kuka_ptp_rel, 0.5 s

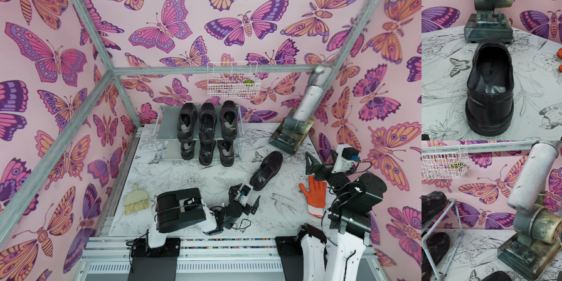R joints -30 25 41 -18 -35 0, 233 -326 351, 99 10 -4, 9 -99 -3, 92. L joints -76 113 36 66 -35 -8, 203 -106 106, 75 -64 -16, -64 -77 3, 92. Camera -127 65 868, 64 0 -77, -1 -100 -1

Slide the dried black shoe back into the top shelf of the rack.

R: GRIP(92.4)
L: PTP_REL {A1 -0.12, A2 -0.12, A3 -0.05, A4 -0.30, A5 -0.42, A6 -0.09}
L: GRIP(92.4)
